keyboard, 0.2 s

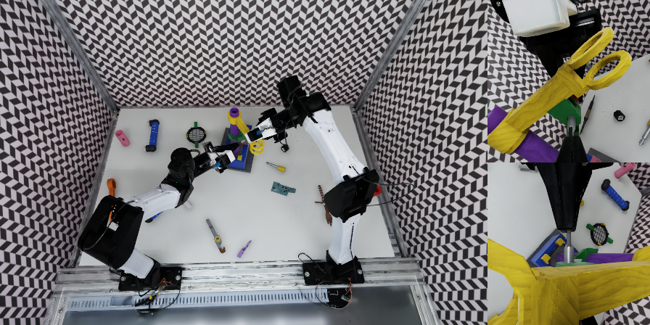R 55 688 497, -65 75 11, -46 -50 73, 15. L -16 694 455, 84 -5 54, 44 66 -61, 2. Camera 943, 2 87 49, 100 -2 0

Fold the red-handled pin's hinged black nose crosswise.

R> a1 f1 s2 x15 L> d1 w4 i1 x2
